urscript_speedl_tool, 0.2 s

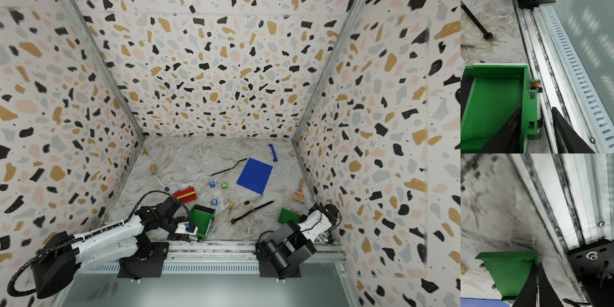R 373 833 213, 3 100 6, -45 6 -89, 3. L -156 824 190, 66 73 -20, -25 -5 -97, 45. Camera 872, 3 76 64, 100 -4 0

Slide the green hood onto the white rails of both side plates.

speedl(in_tool([0.002, -0.001, -0.005, 0.00, 0.00, 0.00]), a=5) # right
rq_move(255) # right
speedl(in_tool([0.000, 0.003, 0.001, 0.00, 0.00, 0.00]), a=5) # left
rq_move(129) # left
